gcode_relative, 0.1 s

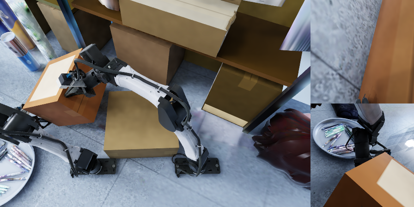R 213 289 272, -34 85 -39, 85 46 26, 0. L 204 468 38, 60 -52 -61, 14 -68 72, 0. Camera -171 -35 890, 49 -1 -87, -1 -100 1

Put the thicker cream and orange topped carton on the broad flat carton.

T1 G91 G1 X0.1 Y0.2 Z-0.5 A0.0 B0.2 C0.0 S0.0
T2 G91 G1 X0.3 Y0.0 Z-0.3
